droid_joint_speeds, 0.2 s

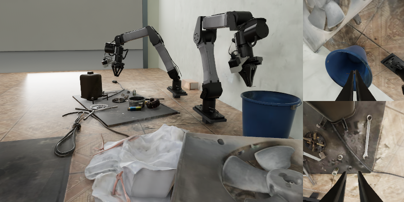R joints -25 119 105 -68 -6 -43, 399 -412 143, 16 5 -99, 32 -95 0, 28. L joints 97 68 71 -73 -1 63, -37 489 237, -7 30 -95, 54 -79 -29, 6. Camera 506 1255 410, -20 -94 -27, -98 21 0

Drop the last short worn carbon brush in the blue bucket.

[0.00, 0.00, 0.00, 0.00, 0.00, 0.00, 0.69, 0.26, 0.05, 0.03, 0.03, 0.02, 0.10, 0.98]
